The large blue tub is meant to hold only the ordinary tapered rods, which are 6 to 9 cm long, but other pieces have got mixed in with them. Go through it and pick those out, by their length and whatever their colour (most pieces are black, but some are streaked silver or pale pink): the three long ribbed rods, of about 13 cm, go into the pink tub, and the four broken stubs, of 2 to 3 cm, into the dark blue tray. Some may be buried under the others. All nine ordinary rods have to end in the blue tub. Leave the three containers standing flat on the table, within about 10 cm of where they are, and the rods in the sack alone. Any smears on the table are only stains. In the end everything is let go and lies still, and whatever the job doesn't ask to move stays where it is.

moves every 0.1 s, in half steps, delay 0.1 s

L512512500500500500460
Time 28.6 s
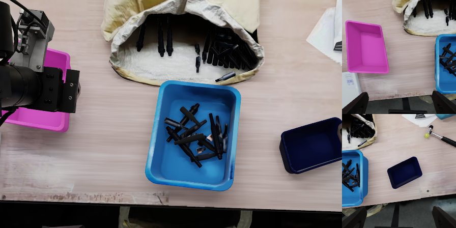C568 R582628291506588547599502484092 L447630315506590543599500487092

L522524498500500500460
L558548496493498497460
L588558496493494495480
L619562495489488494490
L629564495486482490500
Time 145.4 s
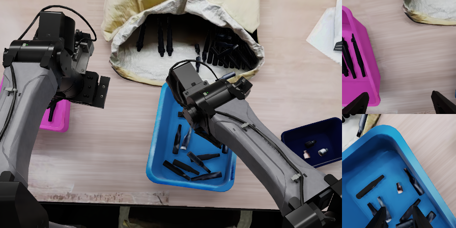C568 R526680314524593526572501431038 L450669329503598522599501483091

L502496498
L500496498
L500496498
L500496500
hold
L500496502
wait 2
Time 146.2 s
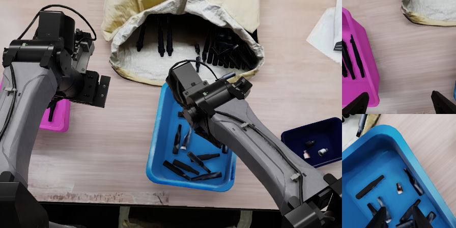C568 R526681314524593526572500431038 L450668330504597522599500483091

hold
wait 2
R502516498498498500496
R502530500
R504556501498496500500
R504574501
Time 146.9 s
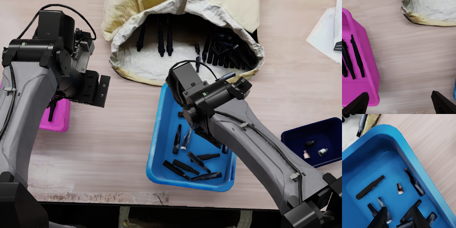C568 R526682314524593526572501431035 L450668329504597522599500483091

R504578501498494500500
R499556506500492502500
R499544508502494502500
R499536508503494504500
R501538504
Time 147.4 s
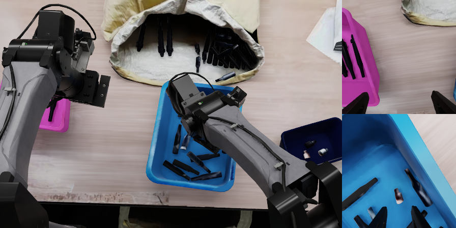C568 R526693314525593526573499432035 L450668329504597522599500483091

R504536501
R504532501
R504528499
R506528499
R506530499
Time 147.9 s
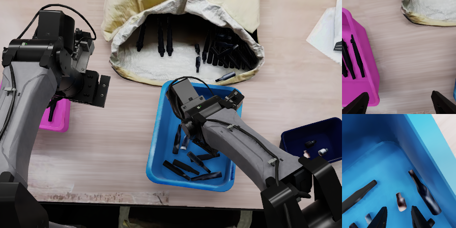C568 R525697315524593527573501432035 L450668329504597522599500483091

R508530497
R508524497
R508518497
R508514497
R507512495
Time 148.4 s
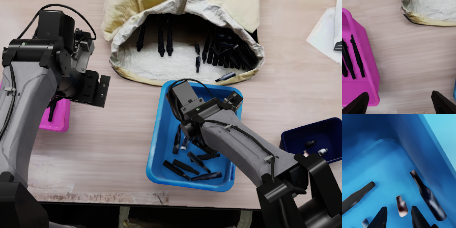C568 R525699315524593527574501432035 L450668329504597522599500483091

R509512494
R507510495
R504506497
hold
R496502499
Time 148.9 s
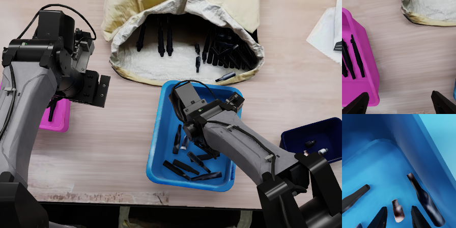C568 R527701314524593526574500433035 L450668329504597522599500483091

hold
hold
hold
hold
R500498500500502500465
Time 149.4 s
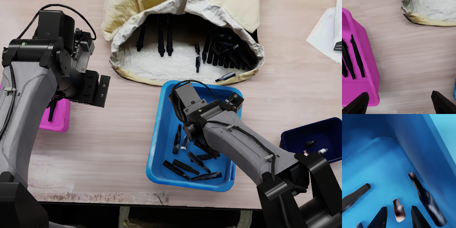C568 R526701314523594526575500433035 L450668329504597522599500483091

R500498500500502500465
R500498500502502500486
R500498500500502500486
R500498500500502500486
R500482500
R500464498
R500418498
R498372498
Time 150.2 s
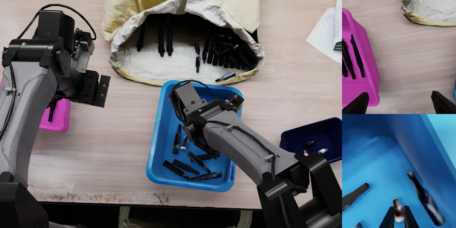C568 R527700314524594524575498433015 L450668329504597522599500483091

R515356495502480502490
R536360486502458502490
R566404473496432501490
R582446470494414499490
R580480469489400498490
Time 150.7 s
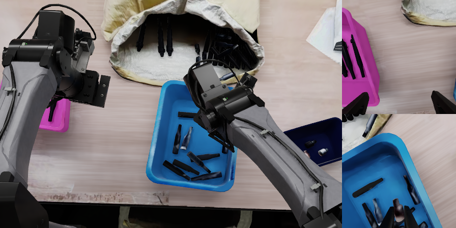C568 R533680314517594530585501447015 L450668329504597522599500483091

R560484484496392501490
R545478501503386506490
R539474504505382507490
R537476504507382507490
R536478500507380507490
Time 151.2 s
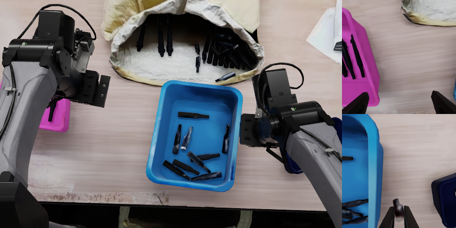C568 R552681308499597524600499506014 L450668329504597522599500483091

R536480494507380505490
R537482488507380505490
R538484486505380503490
R543486489503380504490
R549492488503380504490
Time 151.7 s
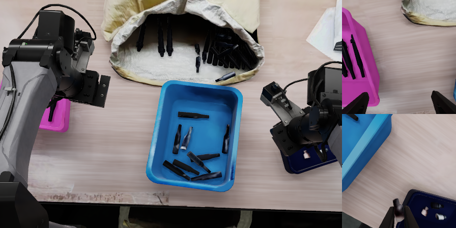C568 R564681307486597519581500559014 L450668329504597522599500483091

R554496481501382504490
R551502475501394504490
R547506476501406506490
R527510479501432508490
R514510484501454508490
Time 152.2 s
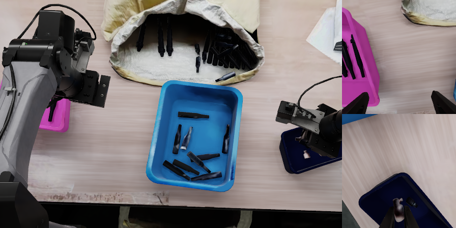C568 R579684305480598507536501593014 L450668329504597522599500483091

R496500490501472508490
R489494494501482508490
R487494494499490508490
R487494494499492508490
R487494494499494508490
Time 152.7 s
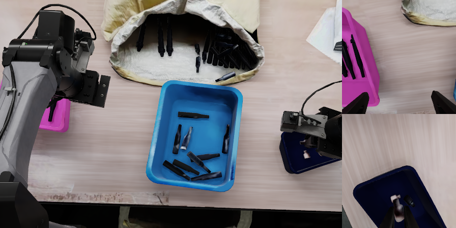C568 R581686304479598505522500597014 L450668329504597522599500483091

R487494494497496509490
R489494494497498509490
R491494495499498506490
R496494499
R498494502
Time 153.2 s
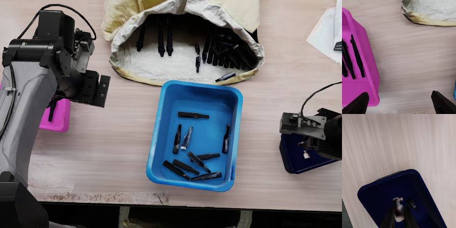C568 R579685303476597503520502598014 L450668329504597522599500483091

R500494502
R502496502
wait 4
R499516496
R499534492
R499562492
